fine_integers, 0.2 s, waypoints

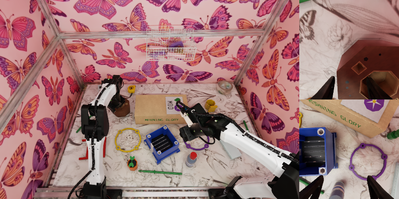R 262 -119 154, 39 19 -90, 43 -90 0, 75. L 476 281 60, 11 13 -99, 77 -64 0, 52. Camera -128 62 880, 64 1 -77, 0 -100 -1
26173,-11867,15437,-28893,-6597,-6641,7512,47614,28079,6041,-27684,-12983,-2348,5226

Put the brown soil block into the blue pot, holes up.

25818,-11839,14951,-28888,-6916,-6225,7590,47688,28289,6287,-27749,-12923,-2491,5242
